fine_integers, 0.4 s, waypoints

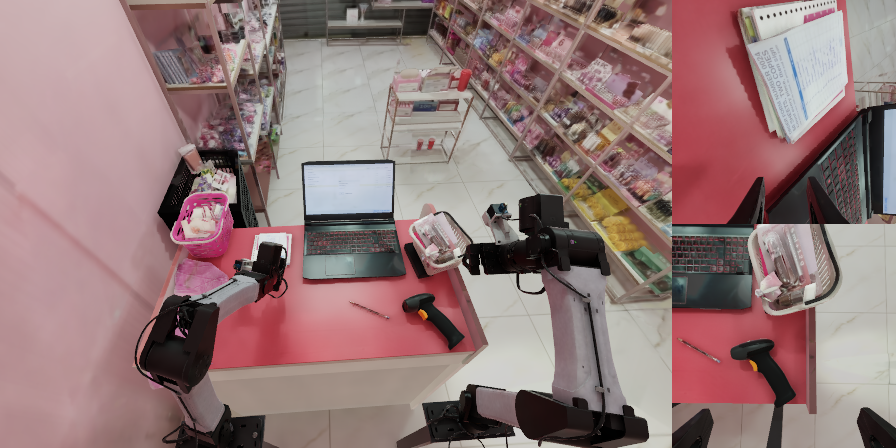R 274 -347 326, 48 2 -87, 1 -100 -2, 95. L 443 193 80, 66 -2 -75, 71 -29 64, 30. Camera -81 24 901, 65 -4 -76, -6 -100 -1
27394,-34712,32571,-30221,-67,-7803,9457,44316,19280,8018,20805,15371,7728,2980

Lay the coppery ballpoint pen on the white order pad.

27392,-34708,32577,-30218,-68,-7805,9460,42159,14809,9739,25926,9872,7791,3074
